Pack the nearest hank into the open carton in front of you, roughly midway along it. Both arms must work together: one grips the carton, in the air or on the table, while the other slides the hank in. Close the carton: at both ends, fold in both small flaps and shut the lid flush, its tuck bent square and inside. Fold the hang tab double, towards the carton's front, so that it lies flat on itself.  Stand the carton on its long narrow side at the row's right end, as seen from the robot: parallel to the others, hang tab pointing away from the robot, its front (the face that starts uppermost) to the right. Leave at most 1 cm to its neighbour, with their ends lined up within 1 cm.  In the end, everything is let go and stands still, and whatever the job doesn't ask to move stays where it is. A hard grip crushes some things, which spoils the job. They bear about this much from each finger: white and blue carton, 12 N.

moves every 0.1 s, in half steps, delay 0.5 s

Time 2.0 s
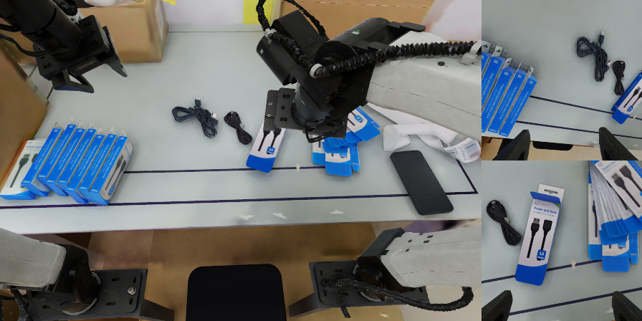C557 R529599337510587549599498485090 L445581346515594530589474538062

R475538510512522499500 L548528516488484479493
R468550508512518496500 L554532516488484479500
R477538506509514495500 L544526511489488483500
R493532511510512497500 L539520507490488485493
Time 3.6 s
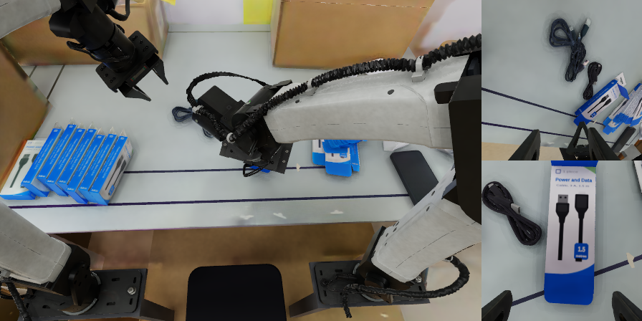C557 R513622338515584552595502469090 L462592353531592524571461559043

R519504505503502490500 L511510494495500497500
R519502505503502490500 L511510494495500497500
R519502505503502490500 L508508494
R517500505503502490500 L508504497
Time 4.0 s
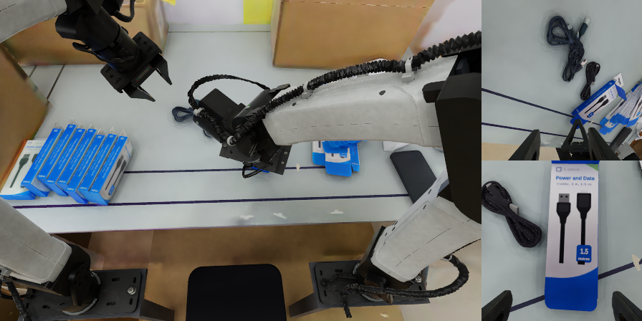C557 R513623338515584553595503469090 L463593354532592524570461560043

R515500503503502490500 L503502498
R510502500501500492500
R507500499
R504500499
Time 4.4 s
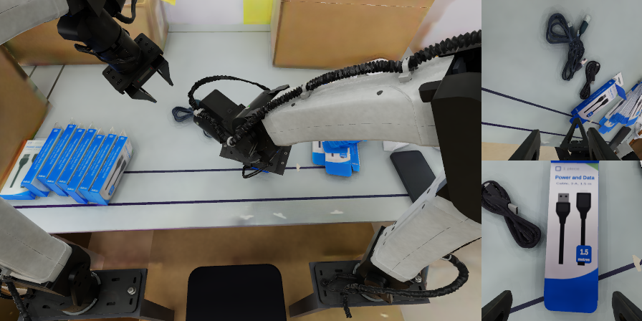C557 R514623339516583553595502468090 L464593353533592522569461561043

R503500498
hold
R502502496
hold
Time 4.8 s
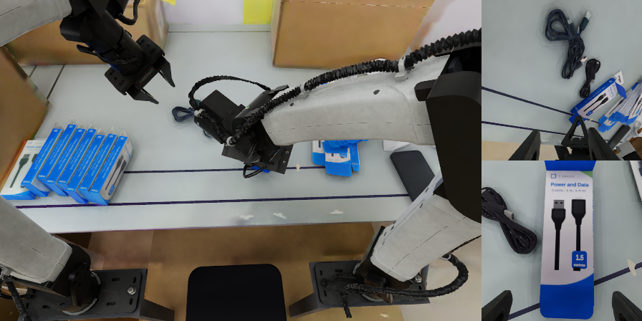C557 R515623340519582554595500468090 L464594353533592522569461561043

hold
hold
hold
hold
R505516509
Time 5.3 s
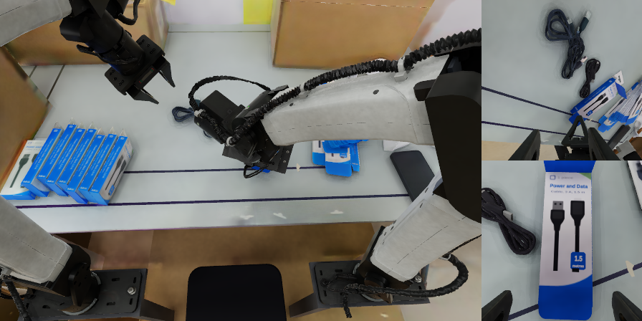C557 R515623340519582554595499468090 L464594353533592522569461561043

R510530515498502501500
R511536520
R503532523502502506500
R491522525505500509500
R486518524506498511500
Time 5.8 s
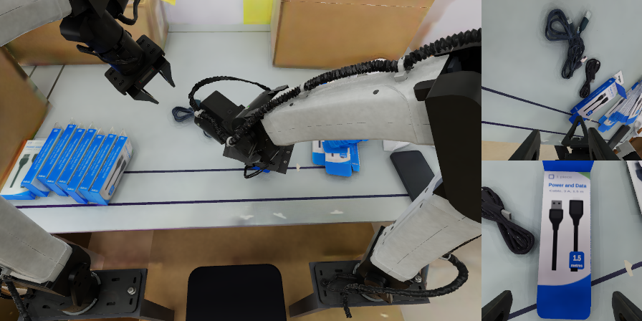C557 R516623339520582554595498468090 L464594353533592522569461561043

R486516524506498511500
R486514521505498509500
R486514521503500510500
R488512520503500510500
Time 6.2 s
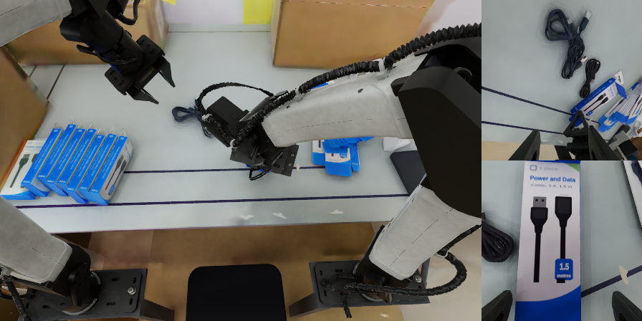C557 R520630341524582552594494466090 L464594353533592522569461561043

R486512518503500510500
R486508514503498510495
R485506510502498509495
R486502508502498509495
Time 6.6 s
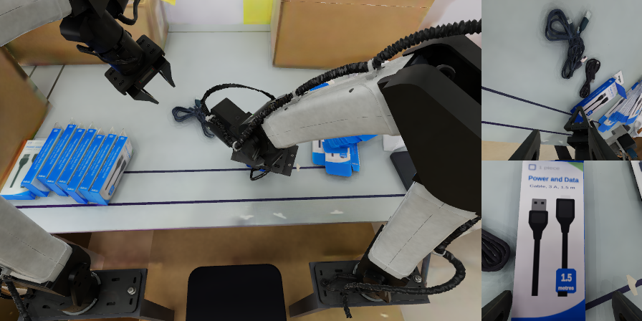C557 R520632343524582552594494466090 L464594353533592522569461561043

R486502508502498509495
R486502508502500509495
R485502507502500509495
R487502506502500509495
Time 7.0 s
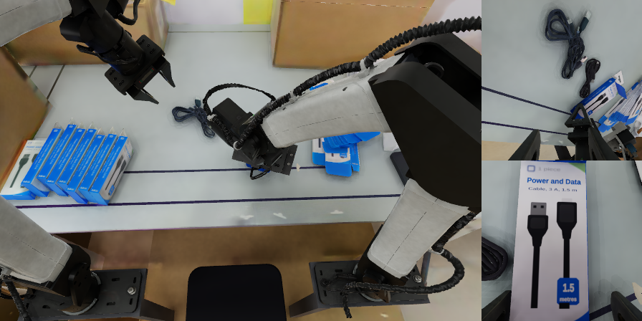C557 R521633344523582553594495466085 L464594353533592522569461561043

R490502503501500507495
R494502502499500506495
R497500500500500503495
R500500500498500501495
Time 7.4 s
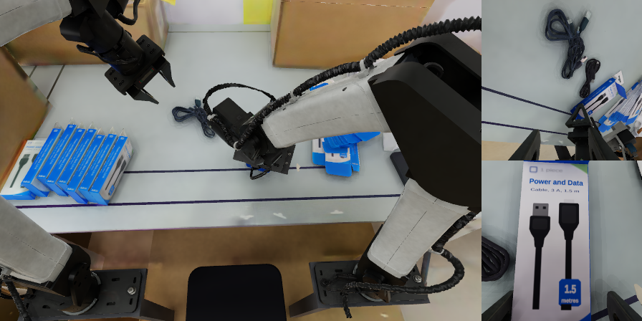C557 R520633345523582553594496467079 L464594353533592522569461561043

R500500497500500500495
R502500499500500500495
R502498499
hold
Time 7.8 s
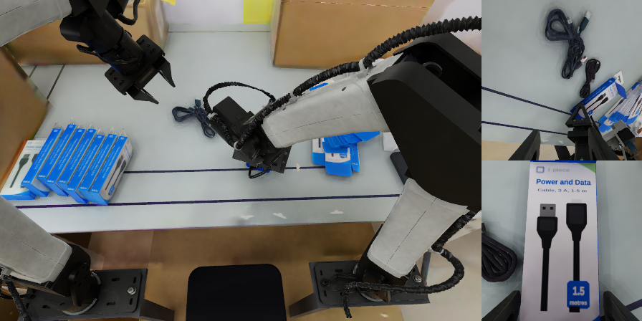C557 R519633345520582553594499467071 L464594353533592522569461561043

hold
hold
hold
R498498501500500500495
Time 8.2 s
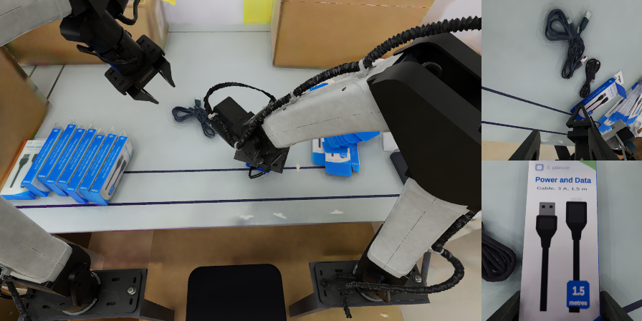C557 R519634345520582553594499467066 L464594353533592522569461561043

R498498501500500500495
R498498501500500500495
R500498500500500500495
R498498501500500500495
R498498501500500500495
R498498501500500500508
hold
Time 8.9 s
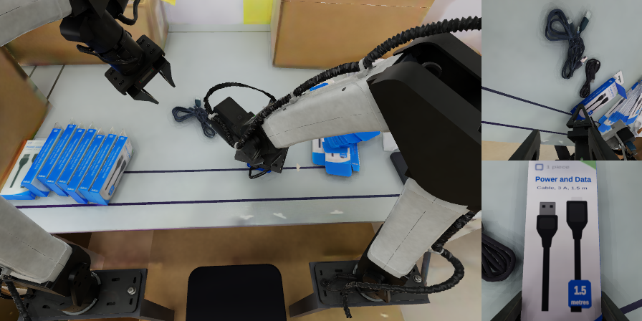C557 R519634345520582553594499467062 L464594353533592522569461561043

hold
hold
R498496501
R498496501
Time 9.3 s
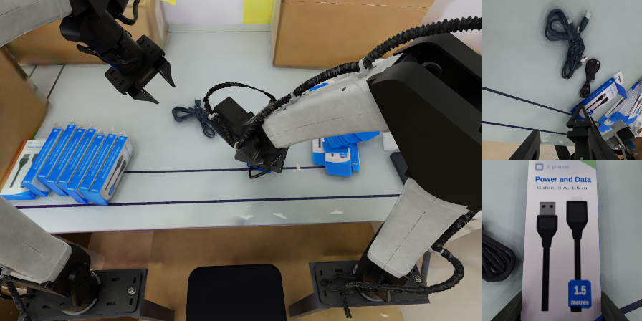C557 R519634345520582553594499467062 L464594353533592522569461561043

R497496502
R497496502
R497496502
R497496502
R497498502
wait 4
R496462498498496504500
R493426498496494511500
